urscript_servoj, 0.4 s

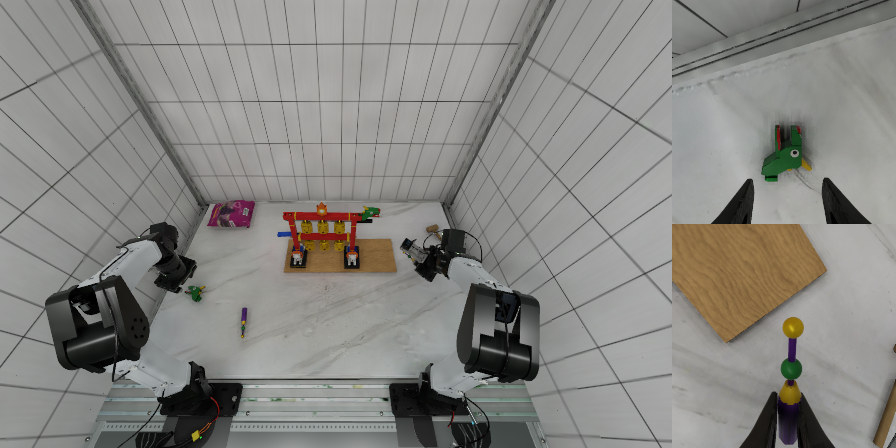R joints -15 94 55 -20 -20 -65, 386 -344 64, 54 20 -82, 73 -60 33, 14. L joints 21 98 70 -54 -8 -53, 303 444 75, 6 20 -98, 96 -27 0, 51. Camera -47 -62 794, 64 1 -77, 0 -100 -1
servoj([-0.2585, 1.6453, 0.9565, -0.3550, -0.3466, -1.1306]) # right
rq_move(216) # right
servoj([0.3656, 1.7112, 1.2254, -0.9486, -0.1468, -0.9300]) # left
rq_move(113) # left

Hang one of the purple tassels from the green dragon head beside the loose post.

servoj([-0.2329, 1.6419, 0.8577, 0.1004, -0.5561, -0.7541]) # right
rq_move(255) # right
